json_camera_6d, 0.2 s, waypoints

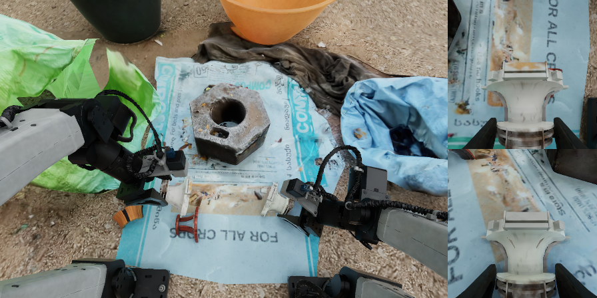R 160 144 547, -67 4 74, 43 -79 43, 63. L -134 93 482, 51 55 67, 1 77 -64, 60. Camera 571, -2 -47 -88
{"right": {"position": [0.160, 0.144, 0.547], "rotation": [-0.606, -0.609, -0.512, 0.435, -0.793, 0.427], "gripper": 0.063}, "left": {"position": [-0.134, 0.093, 0.482], "rotation": [0.861, -0.328, -0.387, 0.007, 0.770, -0.638], "gripper": 0.060}}

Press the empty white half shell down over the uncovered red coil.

{"right": {"position": [0.162, 0.145, 0.549], "rotation": [-0.624, -0.610, -0.489, 0.443, -0.791, 0.421], "gripper": 0.058}, "left": {"position": [-0.114, 0.086, 0.508], "rotation": [0.652, -0.387, -0.652, 0.021, 0.869, -0.495], "gripper": 0.055}}
